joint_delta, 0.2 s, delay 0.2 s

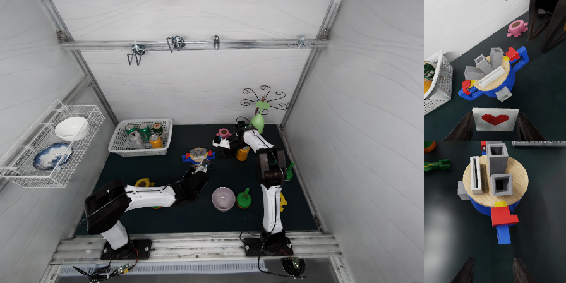R joints 9 127 103 -55 -45 -74, 438 -113 98, 3 71 -70, 100 -4 0, 41. L joints -60 99 52 11 -48 2, 324 5 136, 91 -9 -40, -28 -84 -46, 47. Camera -135 -60 882, 65 -1 -76, -2 -100 0

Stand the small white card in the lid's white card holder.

R500500500500500500501 L543595570723420401495
